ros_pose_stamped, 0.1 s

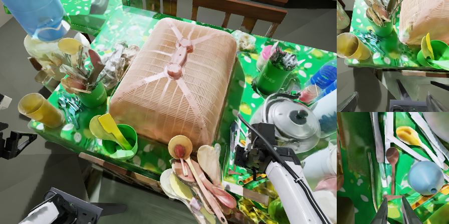R 393 -231 70, 20 1 -98, 7 -100 1, 18. L 178 423 314, 56 -1 -83, 0 -100 1, 92. Camera 153 -18 768, 43 16 -89, 34 -94 0
right_pose: {position: {x: 0.3925, y: -0.2309, z: 0.0700}, orientation: {x: 0.994, y: 0.037, z: 0.099, w: 0.000}}
right_gripper: {position: 0.0179}
left_pose: {position: {x: 0.1779, y: 0.4232, z: 0.3141}, orientation: {x: 0.956, y: 0.000, z: 0.293, w: 0.004}}
left_gripper: {position: 0.0916}

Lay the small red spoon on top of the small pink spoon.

right_pose: {position: {x: 0.3851, y: -0.2167, z: 0.1491}, orientation: {x: 0.986, y: 0.096, z: 0.134, w: -0.007}}
right_gripper: {position: 0.0229}
left_gripper: {position: 0.0918}
